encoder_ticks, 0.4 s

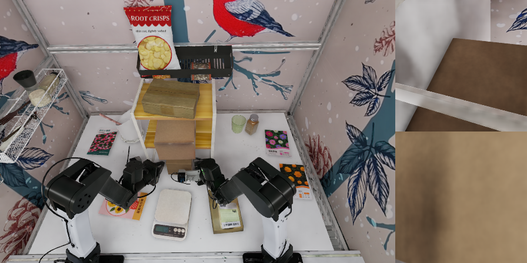R joints 37 111 39 45 8 -72, 382 -48 55, 79 41 -45, 50 0 87, 46. L joints -25 110 29 59 5 -88, 386 106 56, 80 -48 -37, 32 -18 93, 0. Camera -128 -56 876, 65 0 -76, -1 -100 -1
2475,3308,2487,2561,2144,1229,46,1763,3301,2383,2719,2108,1043,0

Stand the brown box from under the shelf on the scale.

2493,3344,2500,2615,2167,1222,46,1728,3315,2403,2715,2078,996,0
